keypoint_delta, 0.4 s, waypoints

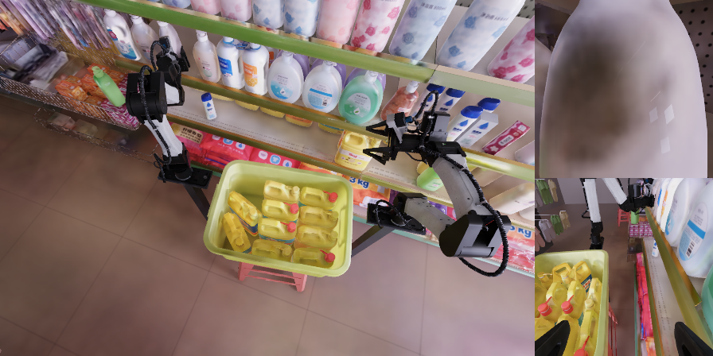R 329 680 496, -94 22 28, 29 3 96, 93. L -382 681 943, -13 -11 99, 99 -3 13, 68. Camera 1077, 0 89 46, 100 0 0

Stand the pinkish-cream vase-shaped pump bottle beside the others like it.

R500500500499500495501500504 L502515495467509494546505507
